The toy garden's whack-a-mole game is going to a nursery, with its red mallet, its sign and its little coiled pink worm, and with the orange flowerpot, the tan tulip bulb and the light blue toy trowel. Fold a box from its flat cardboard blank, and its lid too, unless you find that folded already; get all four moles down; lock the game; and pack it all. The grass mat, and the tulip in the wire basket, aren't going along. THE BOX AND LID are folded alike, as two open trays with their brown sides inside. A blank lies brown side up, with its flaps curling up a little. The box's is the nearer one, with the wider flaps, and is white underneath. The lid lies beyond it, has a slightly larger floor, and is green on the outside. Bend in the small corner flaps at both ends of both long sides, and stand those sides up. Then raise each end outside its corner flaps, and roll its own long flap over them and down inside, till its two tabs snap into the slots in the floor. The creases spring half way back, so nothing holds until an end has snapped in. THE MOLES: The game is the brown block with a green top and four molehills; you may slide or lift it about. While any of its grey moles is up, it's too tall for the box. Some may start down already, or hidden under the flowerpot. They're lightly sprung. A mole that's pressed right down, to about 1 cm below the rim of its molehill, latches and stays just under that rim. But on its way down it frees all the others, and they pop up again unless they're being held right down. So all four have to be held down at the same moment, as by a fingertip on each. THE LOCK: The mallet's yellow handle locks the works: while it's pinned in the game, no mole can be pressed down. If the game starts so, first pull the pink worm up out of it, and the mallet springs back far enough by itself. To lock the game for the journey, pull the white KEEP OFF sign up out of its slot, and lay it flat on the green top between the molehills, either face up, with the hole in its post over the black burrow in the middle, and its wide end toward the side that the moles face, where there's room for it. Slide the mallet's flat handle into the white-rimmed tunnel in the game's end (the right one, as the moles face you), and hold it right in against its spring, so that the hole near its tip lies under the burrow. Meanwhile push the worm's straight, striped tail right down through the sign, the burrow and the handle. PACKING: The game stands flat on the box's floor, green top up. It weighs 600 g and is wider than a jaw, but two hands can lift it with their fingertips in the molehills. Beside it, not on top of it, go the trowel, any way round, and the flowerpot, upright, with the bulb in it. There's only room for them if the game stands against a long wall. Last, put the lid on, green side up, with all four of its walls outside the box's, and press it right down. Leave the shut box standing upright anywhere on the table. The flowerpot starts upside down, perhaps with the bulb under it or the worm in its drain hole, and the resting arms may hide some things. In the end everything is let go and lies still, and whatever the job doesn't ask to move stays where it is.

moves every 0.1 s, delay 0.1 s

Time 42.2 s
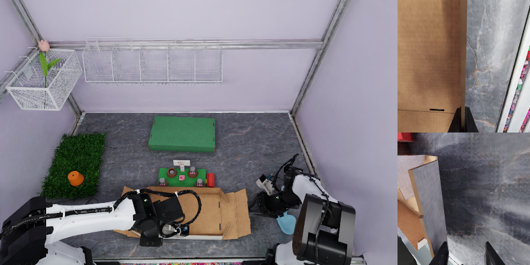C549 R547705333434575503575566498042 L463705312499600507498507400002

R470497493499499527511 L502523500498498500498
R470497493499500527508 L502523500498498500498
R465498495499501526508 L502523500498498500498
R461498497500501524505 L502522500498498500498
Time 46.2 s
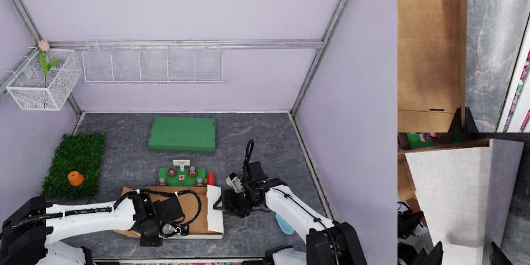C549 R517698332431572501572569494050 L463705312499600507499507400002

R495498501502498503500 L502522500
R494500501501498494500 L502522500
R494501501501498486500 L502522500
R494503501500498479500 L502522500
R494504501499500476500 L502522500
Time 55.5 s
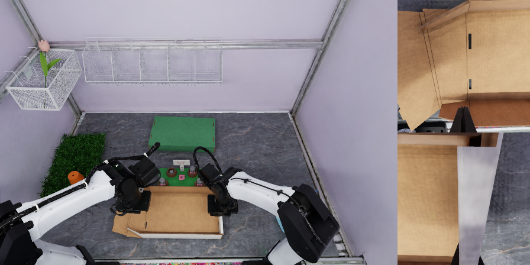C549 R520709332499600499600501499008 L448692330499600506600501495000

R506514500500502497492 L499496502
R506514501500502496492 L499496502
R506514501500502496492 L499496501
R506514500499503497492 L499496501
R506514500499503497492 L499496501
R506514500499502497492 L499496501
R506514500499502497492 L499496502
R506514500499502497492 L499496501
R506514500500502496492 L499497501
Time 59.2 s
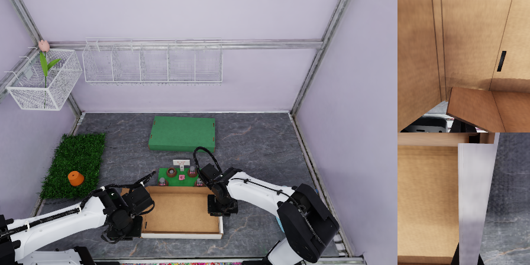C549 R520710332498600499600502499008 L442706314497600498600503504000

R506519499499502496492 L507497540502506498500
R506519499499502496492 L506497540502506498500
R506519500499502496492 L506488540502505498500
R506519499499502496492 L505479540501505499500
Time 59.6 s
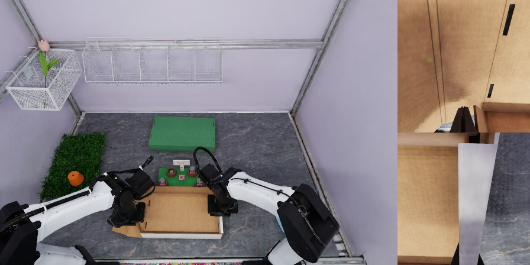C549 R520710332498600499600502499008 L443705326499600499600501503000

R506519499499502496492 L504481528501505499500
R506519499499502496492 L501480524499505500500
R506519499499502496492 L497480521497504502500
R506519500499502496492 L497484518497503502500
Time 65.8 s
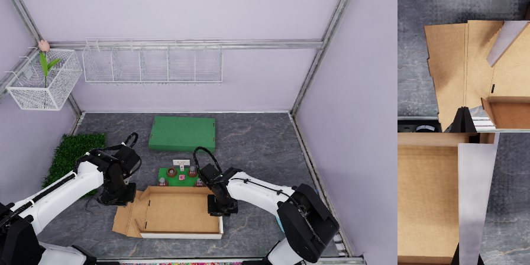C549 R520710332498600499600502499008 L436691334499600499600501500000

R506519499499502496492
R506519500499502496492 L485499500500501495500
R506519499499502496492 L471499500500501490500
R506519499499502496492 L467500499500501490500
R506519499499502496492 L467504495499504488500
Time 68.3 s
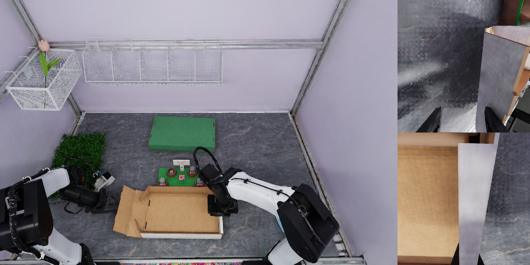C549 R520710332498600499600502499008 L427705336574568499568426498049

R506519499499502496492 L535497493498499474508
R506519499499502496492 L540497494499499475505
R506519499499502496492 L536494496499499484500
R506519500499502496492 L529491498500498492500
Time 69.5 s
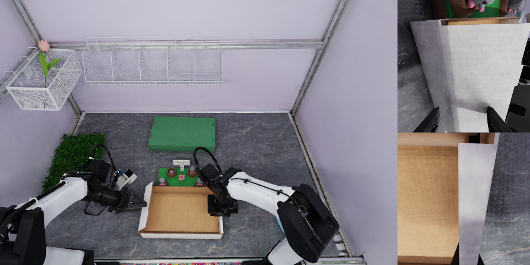C549 R520710332498600499600502499008 L452696334576565498565424495050

R506519500499502496492 L516504503496494507500
R506519499499502496492 L508503505498495504500
R506519500499502497492 L507502504499497508500
R506519499499502497492 L507504504500499516500
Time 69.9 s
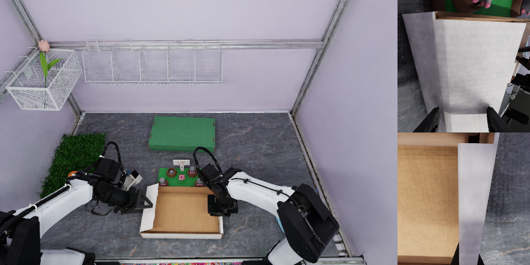C549 R520710332498600499600502499008 L454697333570571498571430501050

R506519499499502496492 L507505504501500522500
R506519500499502496492 L507506504501499524500
R506519500499502496492 L506506504500498525500
R506519500499502497492 L505508504500498525500
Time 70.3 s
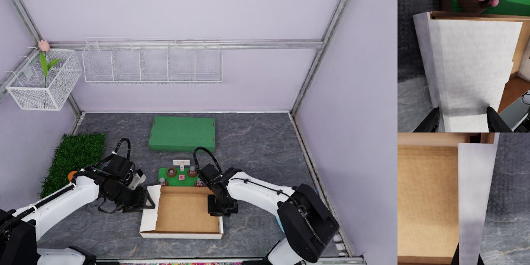C549 R520710332498600499600502499008 L455698333548588498588452499050

R506518500499502497492 L503509504500498524500
R506519499499502497492 L502510504500498523500
R506519500499502496492 L501511504500497522500
R506519500499502496492 L500512504501497523500
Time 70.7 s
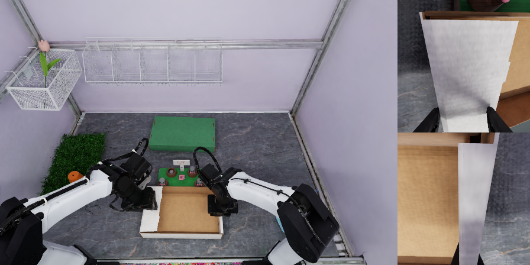C549 R520710332498600499600502499008 L456699333525597498597475498050

R506519500499502496492 L499513504501497523500
R506519500499502496492 L499513504501497523500
R506519499499502496492 L497516504501497517493
R506519499499502497492 L495518504502498510493
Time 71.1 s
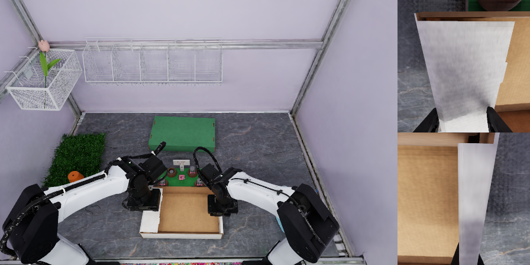C549 R520710332498600499600502499008 L456701334502600498600498497047

R506519499499502497492 L494520504502498504490
R506519499499502497492 L495522503501499502493
R506519500499502496492 L495524502501499502490
R506519500499502496492 L496523501500499501494
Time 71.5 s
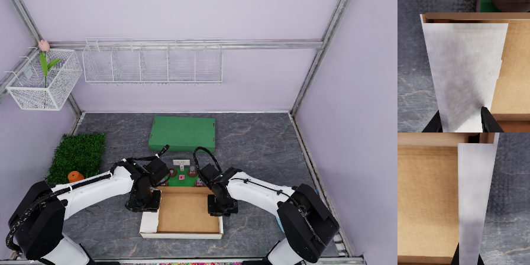C549 R520710332498600499600502499008 L454704334500600499600500498035

R506519500499502496492 L496523501500499501491
R506519499499502496492 L496523501499500500494
R506519499499502496492 L497520501
R506519499499502497492 L496517500499500500486
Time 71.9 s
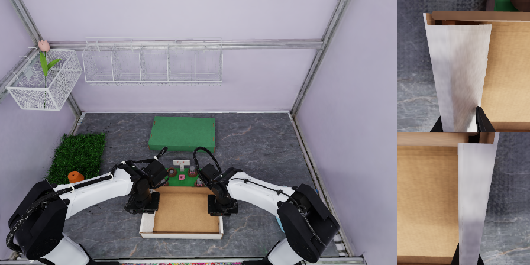C549 R520710332498600499600502499008 L453707334500600500600500499027

R506519500499502497492 L493514499499500501486
R506519499499502497492 L494513500499500501492
R506519500499502496492 L494512499500500500485
R506519500499502496492 L492512499500500500485
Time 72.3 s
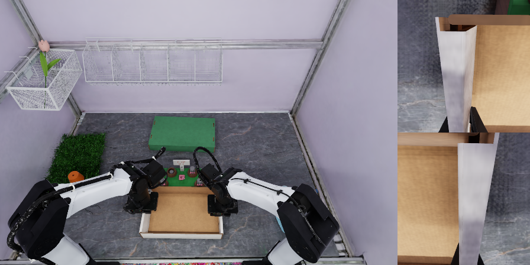C549 R520710332498600499600502499008 L451708334498600499600502499008

R506519500499502496492 L494512500500500499493
R506519500499502496492 L495512499500500500493
R506519500499502497492 L495512499500500501493
R506519499499502497492 L495512499
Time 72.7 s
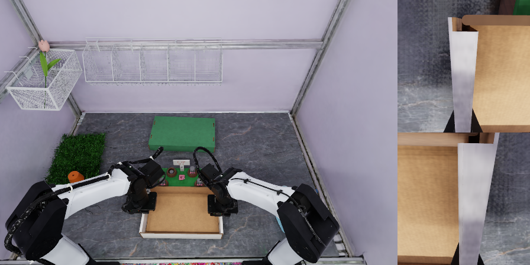C549 R520710332498600499600502499008 L451708334500600499600500499008

R506519499499502496492 L495512499
R506519500499502496492 L495512499
R506519500499502496492 L495512499
R506519500499502496492 L495512499
R506519500499502497492 L495512499
R506519499499502497492 L495512499
R506519499499502496492 L495512499
R506519500499502496492 L495512499
R506519500499502496492 L495512499
R504511499499502497492 L496507498
R503505498499502497492 L497502497
R502498497499502497492 L498497497
R501491496499502496492 L500492496
R506491488499501496492 L505492487
R512492481499500496492 L511494479
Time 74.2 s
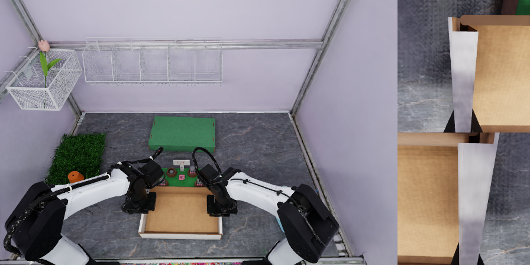C549 R519709331498600499600502498008 L450707333498600499600502499008

R519495473499499496492 L516497471
R521498471499499497492 L516501468500498499493
R516500478499499497492 L512504475
R514501482498499497492 L510504479
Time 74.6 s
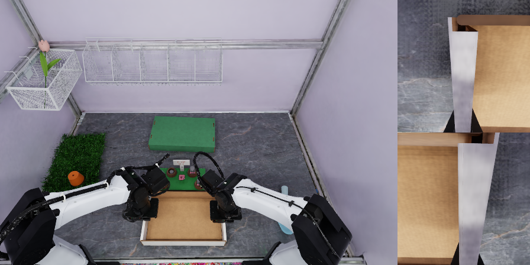C549 R523707324499600500600501500008 L454705325498600500600502500008

R513501484498499497492 L508505481
R513501483499499497492 L508505481
R512501484499499497492 L508505483
R511501487499500497492 L506505487
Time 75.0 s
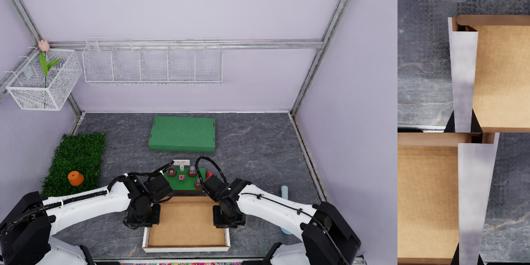C549 R525706320499600500600501501008 L456704321498600500600502501008

R509504492499500497492 L504508491
R508507494499500497492 L503511494
R507510496499500497492 L502514495
R507512496499500497492 L502515496
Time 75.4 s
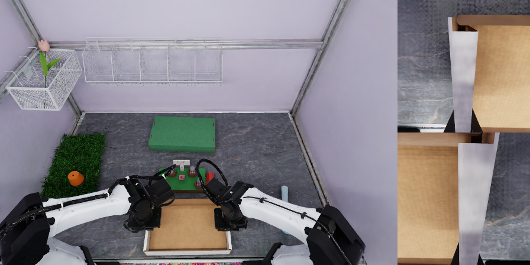C549 R526707319499600500600501501008 L456706319498600500600502502008

R507509497499500497492 L502512496
R507507497499500497492 L502510497
R507505497498500496492 L502509497
R507505497498500496492 L502509496
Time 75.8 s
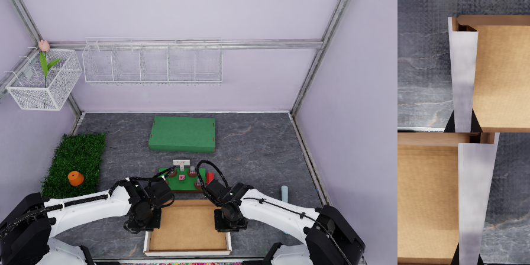C549 R526709319499600500600501501008 L456707319498600500600502502008

R507505497498500496492 L502508496
R507505497498500496492 L502508497
R507505497498500496492 L502508497
R507504497499500497492 L503508497
R506503497499500497492 L503508497
R506503496 L503508497
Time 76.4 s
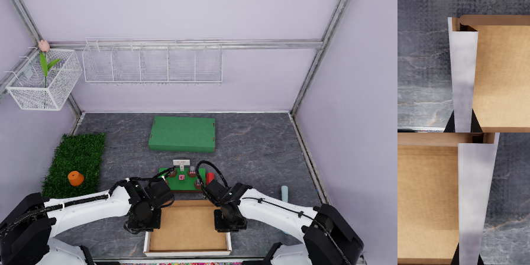C549 R526709319499600499600501502008 L456707319499600500600501502008

R506502496 L502508497
R506502497 L502508497
R505502497 L502507498
R505501497 L502506498
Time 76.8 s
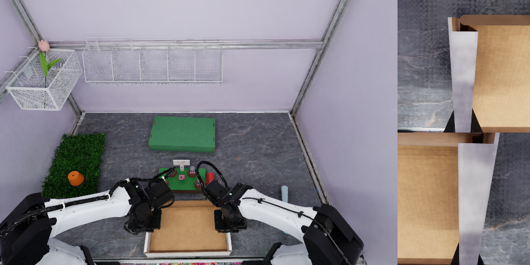C549 R526709319499600499600501502008 L456707319499600500600501502008

R505501497 L502506498
R505501497 L502506498
R505501497 L502506499
R505501497 L502506499
R504501497 L501505499
R504501498 L500504499
R504501498 L500504499
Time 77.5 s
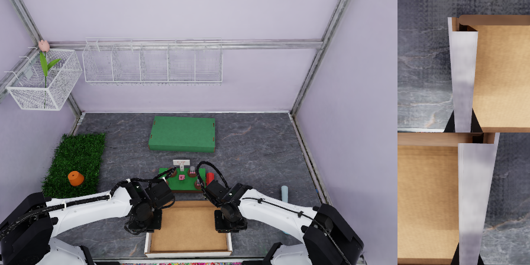C549 R526709318500600499600500502008 L457708319499600499600501502008

R503501498 L500504499
R503501498 L500504499
R503501498 L500503499
R503501498 L500503499
R503501498 L500503499
R503501498 L500503499
R502500498499500499514 L500502499500501501514
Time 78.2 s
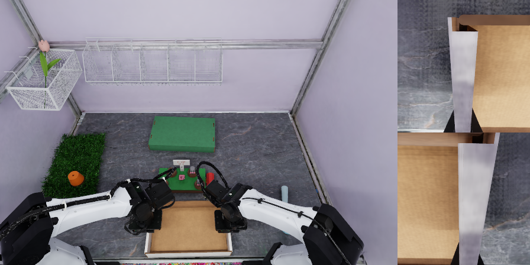C549 R526710318500600499600500502008 L457708319499600499600501502008

R501500499 L500502500500501501505
R500500500499500499515 L500501500500500501515
R499499500 L496498501499499501508
R499486501 L495487500499498501506
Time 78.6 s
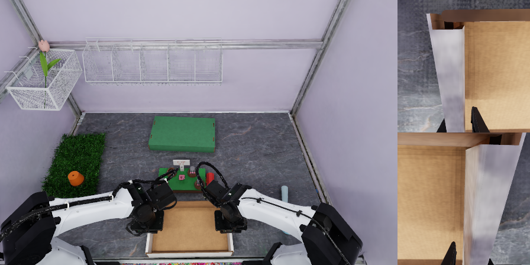C549 R527710318501600498600499502024 L459709319501600500600499500024

R498474501 L494476500
R497463502 L494466500
R497457503 L496458501
R501452513507501501515 L500452513505499501505
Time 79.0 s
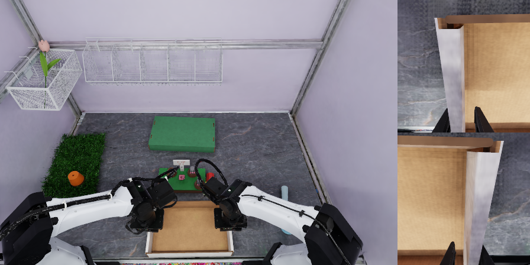C549 R525703319501600498600499502024 L459703319501600501600499499024

R505448524512502500515 L503449524510499502505
R507459532512502499518 L508462535511499502506
R509473534511501499511 L508478540509499503500
R510486532508500497506 L507494540505499506500
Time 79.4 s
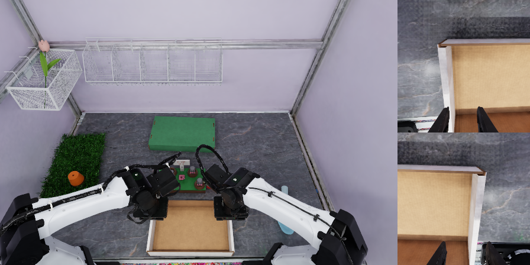C549 R525691326499600507600501499047 L466692327504599510600496497031

R508491532507499497510 L507498542504499506500
R505489535508499498510 L511494545506499503500
R503487537509499500506 L513492546507499501500
R502487539510499500511 L514492547507499501505
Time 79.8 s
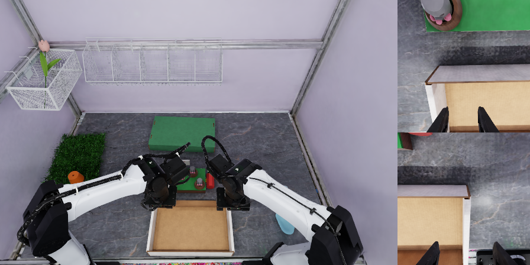C549 R528690333502600509600498498057 L471694339500599512600500496031

R501487541510498501511 L515493548507499501505
R501488539510498500506 L514493546507498501500
R500488532509498501500 L507493535505498501500
R499488528509498501510 L504493530505498501500
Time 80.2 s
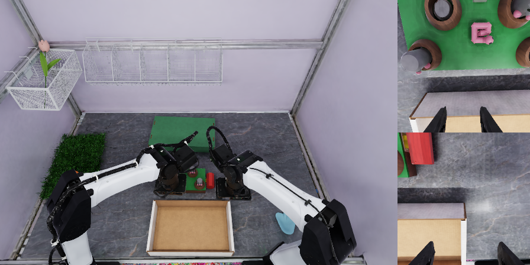C549 R529689342502599513600498498067 L478694351501599517600500496036

R499489526508499501510 L501493527504498502500
R500489526508500500506 L502493527504498502500
R500489525508500500500 L500493525504497502500
R500489523507500500500 L497493521503497502500
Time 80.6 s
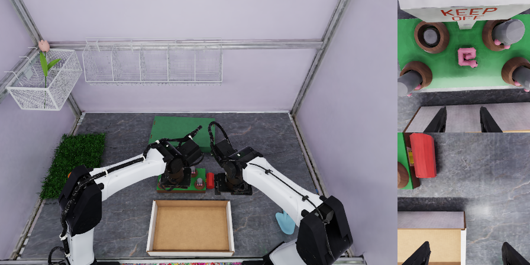C549 R529689346502599515600499499077 L482694357502598520600499495036

R500489521507500501500 L495493519502497502500
R500490520507500501500 L495493518502497502500
R500490519507500500500 L494494516502497502500
R499490519507500500500 L494495515502497503500
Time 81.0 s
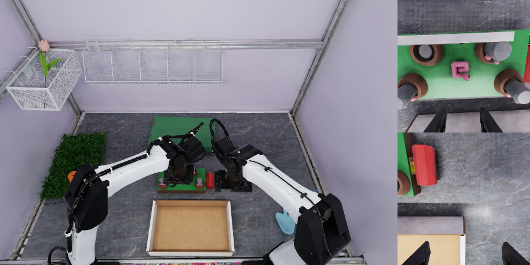C549 R529688348502599516600499498077 L484694360502598521600499494036

R499490519507500500500 L494494515502497502500
R500490517507500501500 L493494513501497502500
R500490516506500501500 L490494510501497502500
R500490514506500501500 L490494509501497502500
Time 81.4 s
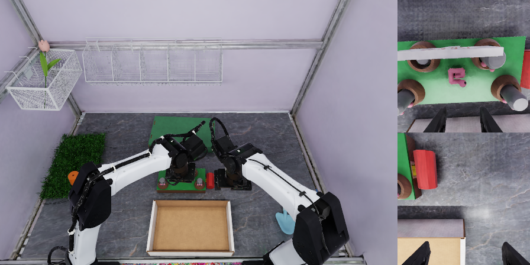C549 R529688350502599517600499499077 L485694362502597522600499494036

R499490514506500501500 L490494508501497502500
R499491513506500501500 L490494508501497502500
R499491513506500501500 L490494508501496502500
R499491513506500501500 L490494508501496502500
R499491512506500500500 L490494507501496502500
R499491512505500500500 L490494508501496502500
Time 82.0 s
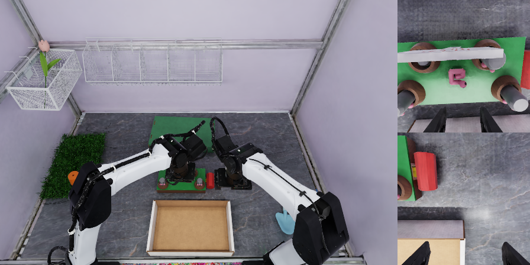C549 R529688350501598518600499499077 L485694362502597522600499494036

R499491511505500500500 L490494508501496502500
R500493510504500500500 L490494507501496502500
R500494508504500500500 L490494507501496502500
R500494508504500500500 L490494508501496502500
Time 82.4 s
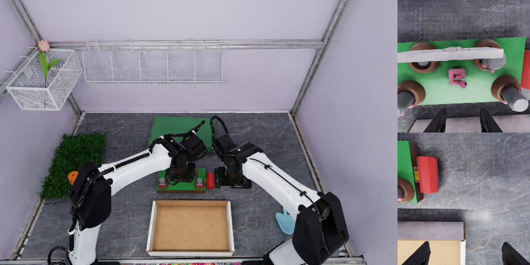C549 R529687351501598519600499499077 L485694362502597522600499494036

R500494508504501500500 L490494508501496502500
R500494508503501500500 L490494507501496502500
R500494508503501500500 L490494507501496502500
R500494508503501500500 L490494507501496502500
R500495507503500500500 L490494507501496502500
R500495507503500500500 L490494507501496502500
R501495506503500500500 L492494507501497502500
R500496506 L494495505
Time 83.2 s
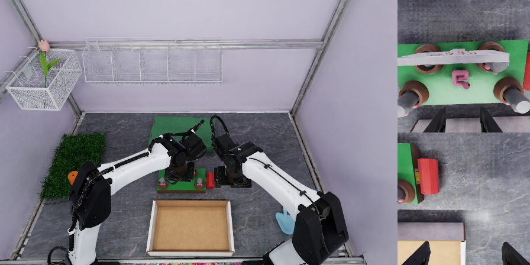C549 R529687352501598520600499499077 L483693363501597523600500496036

R500496506 L497498502
R500496506 L498501499
R500496505
R500496505
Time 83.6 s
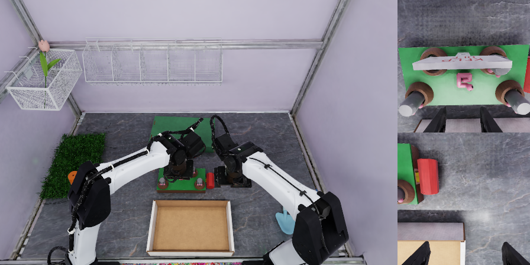C549 R529687352502598520600499499077 L482693364500597524600501496036

R500496505
R500496505
R500496504
R500496504 L500507504
R500497504 L502512509
R500497504 L503517514
R500497504 L505516516500499499500
R500497503 L506510515
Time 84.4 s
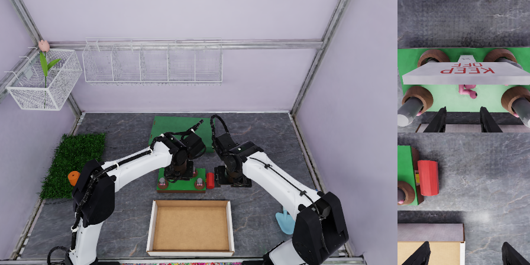C549 R529687352502598520600499499077 L482698366497598521600504498036

R500497503 L506507510502500497500
R500497503 L506506506502501497500
R499497503 L505507504502501497500
R499497503 L503508502
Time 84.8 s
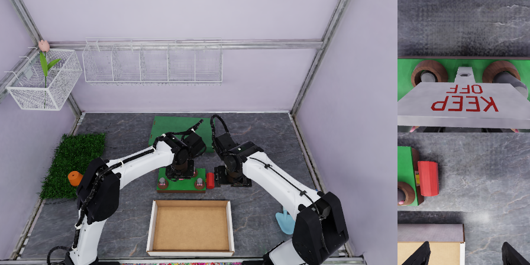C549 R529687352502598521600498499077 L483700368498597523600502499036

R500497503 L502510500
R500498502 L501511500
R500498502 L501513500
R500498502 L501514499
